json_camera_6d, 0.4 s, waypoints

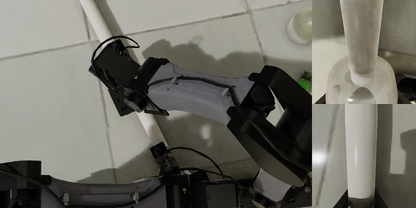R -51 -25 867, -14 -1 99, 90 -42 12, 32. L 65 195 793, 17 21 96, 88 -48 -4, 72. Camera 850, 0 -29 -96
{"right": {"position": [-0.051, -0.025, 0.867], "rotation": [-0.418, -0.906, -0.068, 0.898, -0.424, 0.119], "gripper": 0.032}, "left": {"position": [0.065, 0.195, 0.793], "rotation": [-0.450, -0.852, 0.267, 0.878, -0.477, -0.045], "gripper": 0.072}}

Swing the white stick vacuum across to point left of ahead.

{"right": {"position": [-0.043, -0.040, 0.843], "rotation": [-0.391, -0.918, -0.063, 0.912, -0.396, 0.110], "gripper": 0.000}, "left": {"position": [0.064, 0.183, 0.769], "rotation": [-0.411, -0.871, 0.270, 0.898, -0.438, -0.047], "gripper": 0.031}}
